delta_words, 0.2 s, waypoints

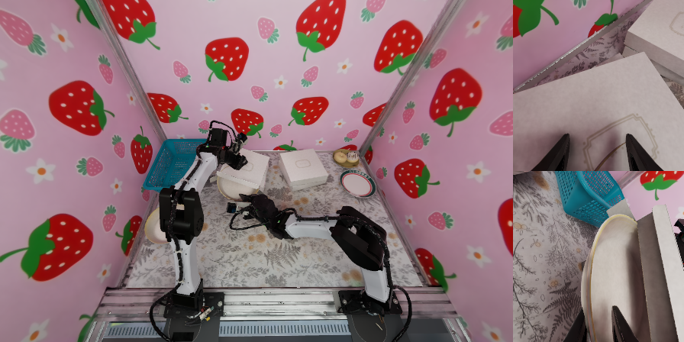R -69 681 410, -63 33 70, 27 -76 60, 24. L -74 627 590, 47 70 53, 75 1 -67, 54. Camera 798, 0 77 64, 100 0 0

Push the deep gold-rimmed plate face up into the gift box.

R left 25 up 14 near 27 cw 5 tipleft 13 close 10 L left 22 down 19 away 6 tipnear 4 ccw 6 tipleft 3 open 1
